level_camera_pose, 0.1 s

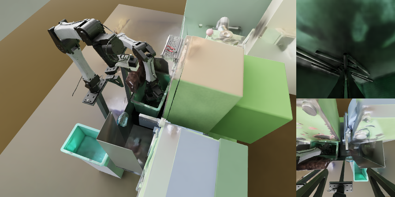R -110 595 493, 44 88 -16, -32 -1 -95, 92. L -6 1176 725, -16 99 -3, 27 1 -96, 6. Camera 1200, -1 85 53, 100 1 0
R473649373544588484468499405092 L498794431484599497527501404006

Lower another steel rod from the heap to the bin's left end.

L500787431486599497527501404000
